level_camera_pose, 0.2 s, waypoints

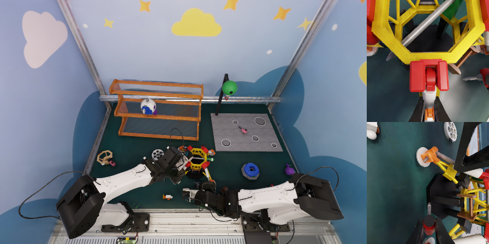R 89 810 280, -37 65 66, 9 -68 72, 14. L 8 791 345, 46 82 34, 63 -3 -78, 13. Camera 882, 2 77 64, 100 -2 0
R522702320463565566509432572014 L502698336546582534563497422013

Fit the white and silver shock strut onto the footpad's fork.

R521695321449555566543450575000 L502698336546582534563497422000
